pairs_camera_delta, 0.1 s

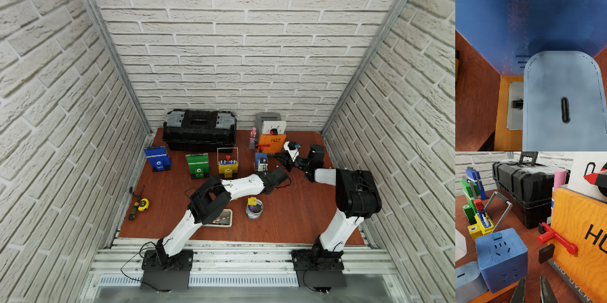R 250 22 928, -82 -28 50, 54 -66 52, 13. L 165 141 939, 2 -4 100, 100 4 -2, 49. Camera 885, 1 -62 -78

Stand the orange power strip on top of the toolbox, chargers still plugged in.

R: position x=+2 y=+0 z=+0 rotation rx=+0.0 ry=+0.2 rz=+0.2 grip=-1 | L: position x=+0 y=-3 z=+0 rotation rx=+0.9 ry=-0.4 rz=-0.2 grip=-42
